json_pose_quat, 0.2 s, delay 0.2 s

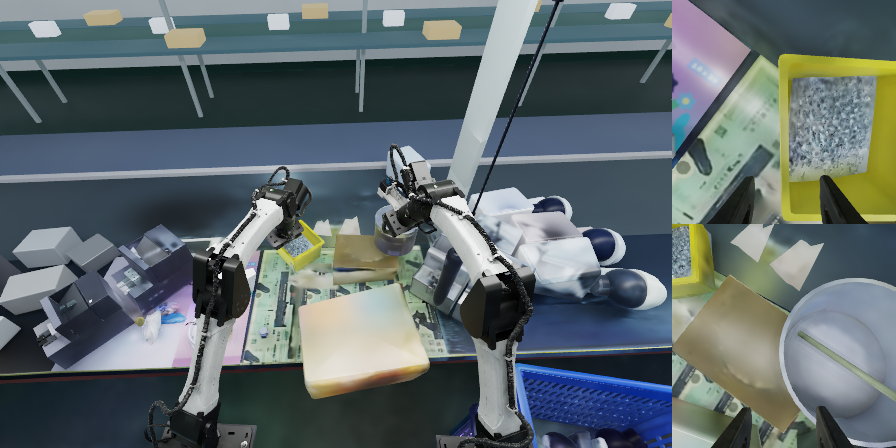R 496 -117 211, 43 33 -84, 57 -82 -3, 40. L 503 205 127, 31 21 -93, 66 -75 5, 41. Camera -129 -4 849, 70 5 -71, 5 -100 -2
{"right": {"position": [0.496, -0.117, 0.211], "rotation": [0.098, -0.919, -0.280, -0.262], "gripper": 0.040}, "left": {"position": [0.503, 0.205, 0.127], "rotation": [0.044, -0.916, -0.351, -0.188], "gripper": 0.041}}

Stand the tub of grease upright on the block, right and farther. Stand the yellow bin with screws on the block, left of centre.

{"right": {"position": [0.498, -0.114, 0.212], "rotation": [0.100, -0.917, -0.282, -0.265]}, "left": {"position": [0.502, 0.204, 0.125], "rotation": [0.044, -0.917, -0.350, -0.185], "gripper": 0.042}}
